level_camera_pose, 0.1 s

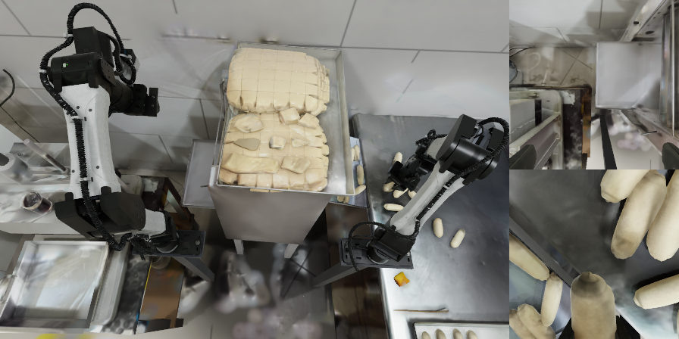R 510 958 437, -18 98 6, 74 18 -65, 24. L -297 560 471, 0 89 45, 100 2 -4, 94. Camera 1047, 0 89 46, 100 0 0
R627740359482598506574518435024 L426640368500589545600502496094

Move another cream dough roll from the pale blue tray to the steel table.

R637742361485599501580513441023
